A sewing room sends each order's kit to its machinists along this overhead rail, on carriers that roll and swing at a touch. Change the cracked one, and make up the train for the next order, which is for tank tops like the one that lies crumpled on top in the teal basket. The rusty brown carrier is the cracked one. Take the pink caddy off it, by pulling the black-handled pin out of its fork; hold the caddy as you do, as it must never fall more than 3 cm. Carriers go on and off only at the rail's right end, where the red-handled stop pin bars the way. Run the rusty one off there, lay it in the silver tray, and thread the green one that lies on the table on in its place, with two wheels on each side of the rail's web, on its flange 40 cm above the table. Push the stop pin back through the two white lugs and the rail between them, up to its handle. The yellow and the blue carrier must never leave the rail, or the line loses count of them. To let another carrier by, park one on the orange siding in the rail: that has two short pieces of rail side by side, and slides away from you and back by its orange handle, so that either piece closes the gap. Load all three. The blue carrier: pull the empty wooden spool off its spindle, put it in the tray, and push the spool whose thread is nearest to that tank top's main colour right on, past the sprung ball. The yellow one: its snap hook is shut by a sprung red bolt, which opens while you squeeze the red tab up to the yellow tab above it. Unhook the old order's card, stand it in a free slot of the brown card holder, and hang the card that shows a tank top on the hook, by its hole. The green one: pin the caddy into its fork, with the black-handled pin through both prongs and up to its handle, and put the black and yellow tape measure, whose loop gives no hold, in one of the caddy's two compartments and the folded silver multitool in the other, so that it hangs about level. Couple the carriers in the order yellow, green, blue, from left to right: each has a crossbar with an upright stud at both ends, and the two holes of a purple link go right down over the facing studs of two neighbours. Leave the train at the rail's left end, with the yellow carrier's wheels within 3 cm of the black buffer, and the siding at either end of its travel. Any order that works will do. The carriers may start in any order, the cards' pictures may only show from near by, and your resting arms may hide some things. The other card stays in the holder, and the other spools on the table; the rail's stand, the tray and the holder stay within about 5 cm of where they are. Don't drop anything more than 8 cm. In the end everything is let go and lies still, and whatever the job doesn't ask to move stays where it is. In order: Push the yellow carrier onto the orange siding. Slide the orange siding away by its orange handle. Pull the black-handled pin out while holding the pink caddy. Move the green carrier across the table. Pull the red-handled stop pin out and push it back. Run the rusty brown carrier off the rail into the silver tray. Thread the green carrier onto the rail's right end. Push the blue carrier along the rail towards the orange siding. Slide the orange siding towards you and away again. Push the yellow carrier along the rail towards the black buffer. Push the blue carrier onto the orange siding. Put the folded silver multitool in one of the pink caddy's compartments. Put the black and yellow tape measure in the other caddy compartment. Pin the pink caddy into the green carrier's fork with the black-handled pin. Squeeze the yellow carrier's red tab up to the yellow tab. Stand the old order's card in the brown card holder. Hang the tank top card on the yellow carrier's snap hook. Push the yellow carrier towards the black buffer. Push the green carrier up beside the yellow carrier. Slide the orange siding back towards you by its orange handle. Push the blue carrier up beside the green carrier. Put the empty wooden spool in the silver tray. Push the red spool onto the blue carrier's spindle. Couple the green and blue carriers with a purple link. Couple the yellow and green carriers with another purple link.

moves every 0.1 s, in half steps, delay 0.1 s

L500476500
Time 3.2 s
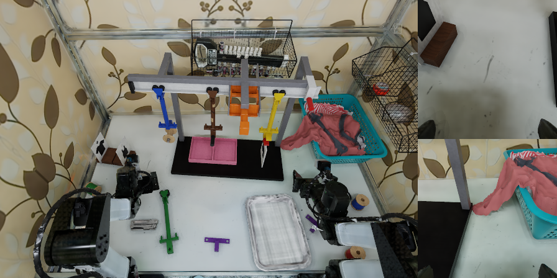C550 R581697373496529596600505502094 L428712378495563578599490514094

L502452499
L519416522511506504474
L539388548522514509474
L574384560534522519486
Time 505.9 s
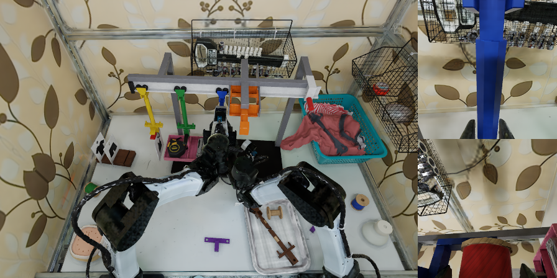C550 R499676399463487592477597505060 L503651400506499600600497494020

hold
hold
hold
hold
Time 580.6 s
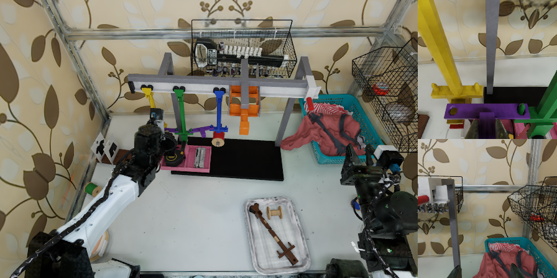C550 R590631353505482598600501495042 L456660390505542591600499494014

L500454500514500497490
L499454498514500497490
L501454497514500497490
L501454497513500498490
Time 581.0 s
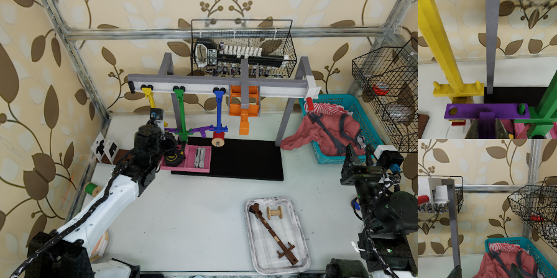C550 R590631353505482598600501495042 L456659389505542591600499494014

L500456500513500498490
L502458504514500497490
L503460505514500497490
L503460507513500496490
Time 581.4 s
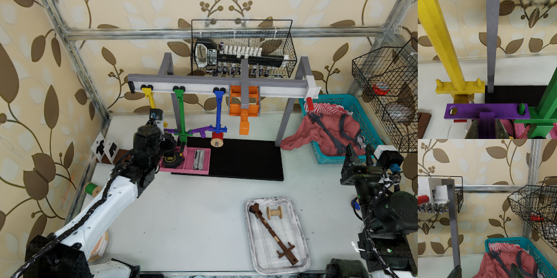C550 R590631353505482598600501495042 L456659388505542591600500495014

L503462507513500496490
L503464507513502496490
L504466509512500497490
L504472509509500496490
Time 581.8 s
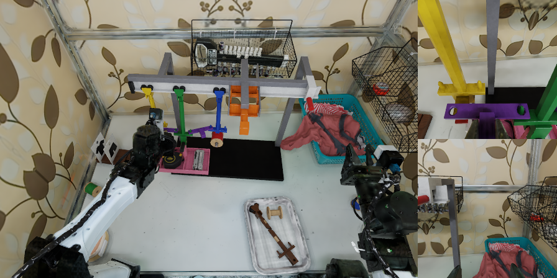C550 R590631353505482598600501495042 L456656389505539592600500495014

L503484505
L500500504
L497512504
L499514503
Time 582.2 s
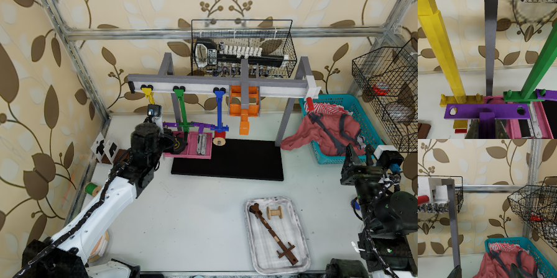C550 R590631353505482598600501495042 L457652389506535593600499494014

L499514503
L499514503
L499514503
L498512501
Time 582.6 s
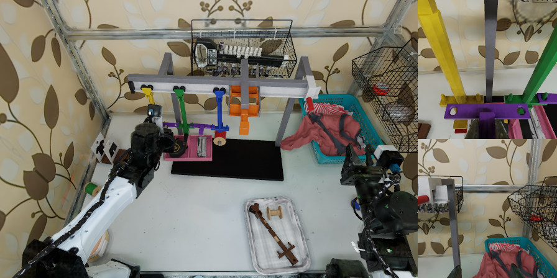C550 R590631353505482598600501495042 L457652389506535593600499494014

L500510500
L500506500
L502506499
L502506499
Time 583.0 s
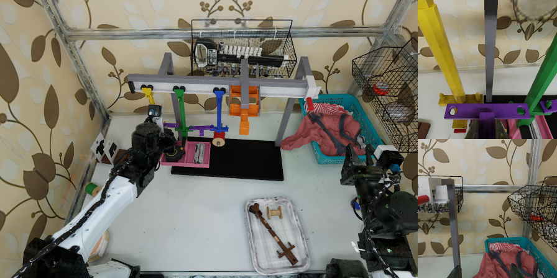C550 R590631353505482598600501495042 L457653389506536593600499494014

L499504498
hold
hold
hold
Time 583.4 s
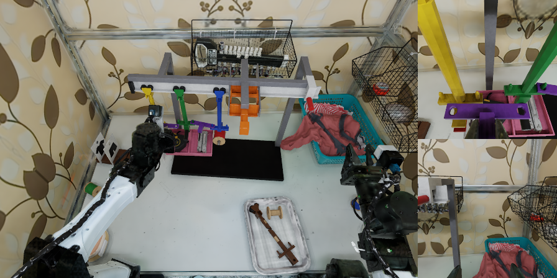C550 R590631353505482598600501495042 L457654389506537593600499494014

hold
hold
hold
hold
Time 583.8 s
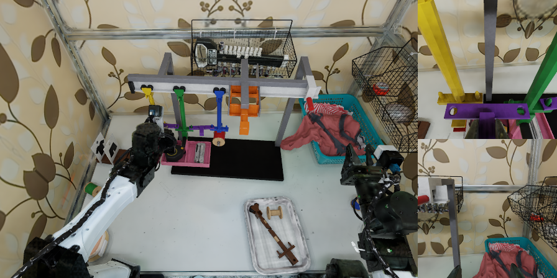C550 R590631353505482598600501495042 L457654389506537593600499494014

hold
hold
hold
hold
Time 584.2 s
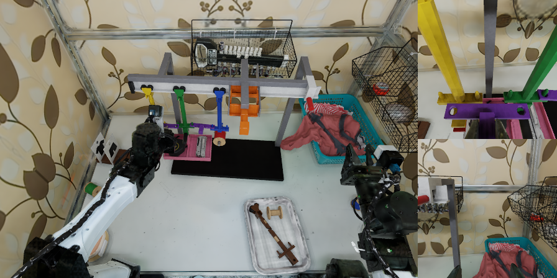C550 R590631353505482598600501495042 L457654389506537593600499494014

hold
hold
hold
hold
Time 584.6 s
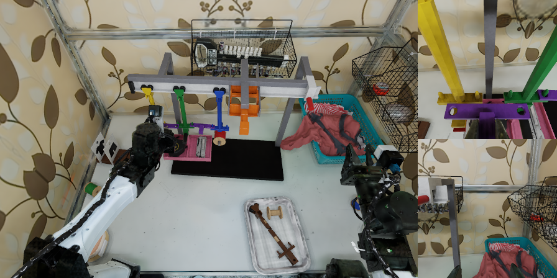C550 R590631353505482598600501495042 L457654389506537593600499494014

hold
hold
hold
hold
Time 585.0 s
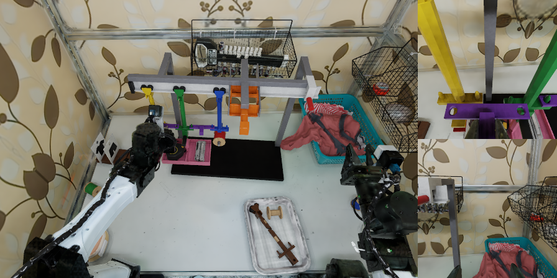C550 R590631353505482598600501495042 L457654389506537593600499494014

hold
hold
hold
hold
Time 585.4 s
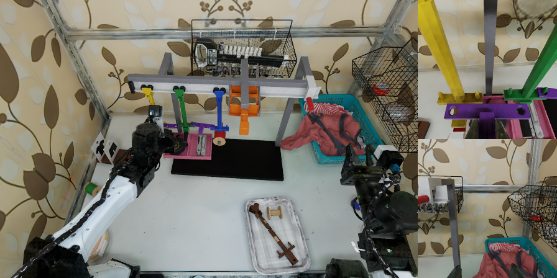C550 R590631353505482598600501495042 L457654389506537593600499494014

hold
hold
hold
hold
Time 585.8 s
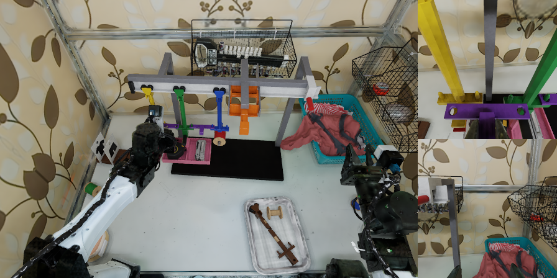C550 R590631353505482598600501495042 L457654389506537593600499494014

hold
hold
hold
hold
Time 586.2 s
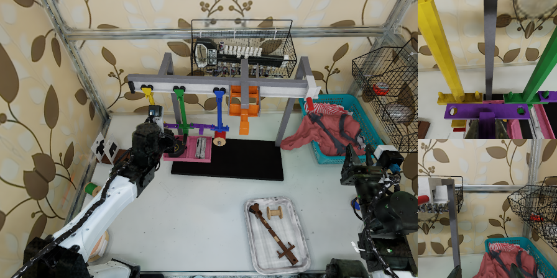C550 R590631353505482598600501495042 L457654389506537593600499494014

hold
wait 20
L499502485
L499502470
L487494442505500502490
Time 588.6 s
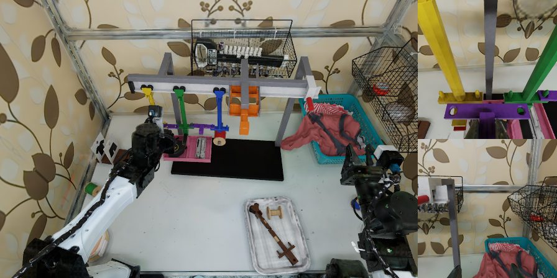C550 R590631353505482598600501495042 L456654388506537593600499494014

L476484423510496502490
L444460407526490503490
L415436403541482502490
L395418402553478503490
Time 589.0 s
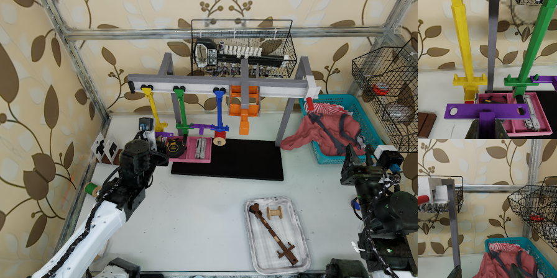C550 R590631353505482598600501495042 L451649372506526596600498495014

L386402407562476503490
L398402418561480506490
L418410427554486507490
L450428448541496507490
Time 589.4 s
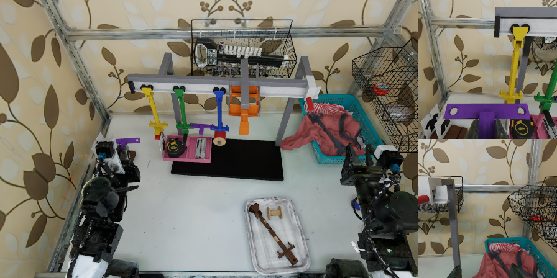C550 R590631353505482598600501495042 L430633355488492599599497511014

L474454468526502507490
L498476487514508506490
L508490498506508504490
L513496505502508504490
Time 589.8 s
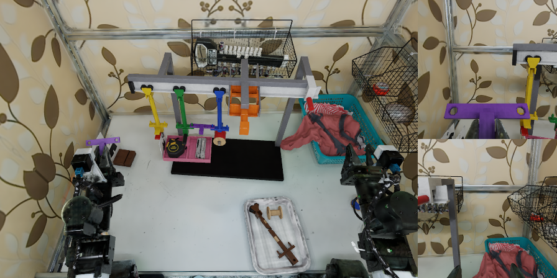C550 R590631353505482598600501495042 L426627350487480597599498513014

L509498505
L504498505
L503498505
L503498505
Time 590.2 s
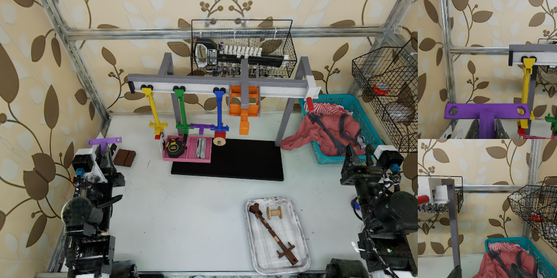C550 R590631353505482598600501495042 L427627350489480597599498511014

L503500505
L500502504
hold
hold
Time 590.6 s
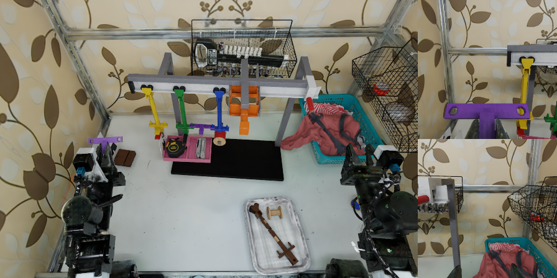C550 R590631353505482598600501495042 L427627351490480597599499510014

hold
hold
R486502509500498500526
R472504516501496502526
R441512533501492502514
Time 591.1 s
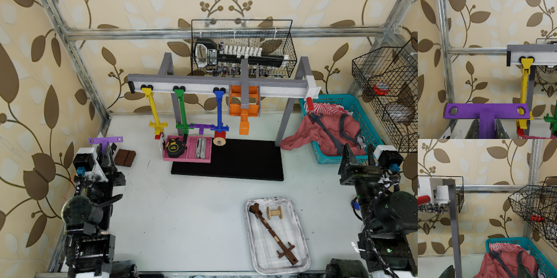C550 R587631354502482598600502498067 L427627351490480597599499510014

R424520546499494503500
R402528554496496502500
R393528554497502504500
R388526552501504506500
